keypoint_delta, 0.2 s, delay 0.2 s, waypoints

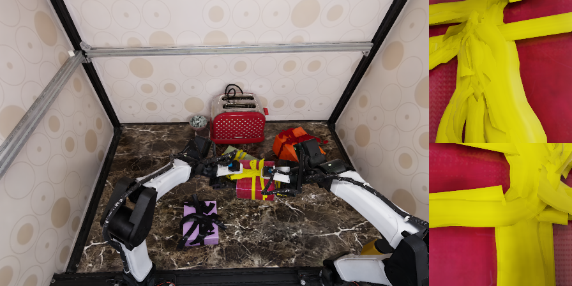R 226 715 424, -41 84 36, 11 -35 93, 71. L 75 726 444, 85 53 4, -11 26 -96, 71. Camera 877, 0 77 64, 100 0 0

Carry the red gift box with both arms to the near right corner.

R605520449494493529526495513 L639517504485483452524484433
